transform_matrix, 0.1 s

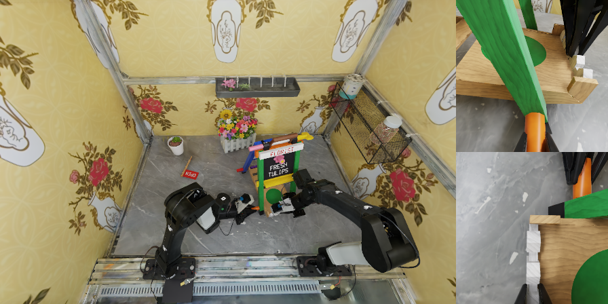R 206 -169 69, 2 47 -88, 95 26 16, 10. L 228 -45 45, 22 -93 -30, -97 -25 7, 16. Camera -140 64 889, 65 0 -76, -1 -100 -1
right matrix: -0.304 0.952 0.017 0.206 0.844 0.262 0.468 -0.169 0.441 0.156 -0.884 0.069; gripper: 0.010
left matrix: 0.138 -0.967 0.215 0.228 -0.280 -0.246 -0.928 -0.045 0.950 0.068 -0.304 0.045; gripper: 0.016

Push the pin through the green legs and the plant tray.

right matrix: -0.303 0.953 0.024 0.205 0.842 0.256 0.474 -0.169 0.446 0.164 -0.880 0.072; gripper: 0.009
left gripper: 0.014
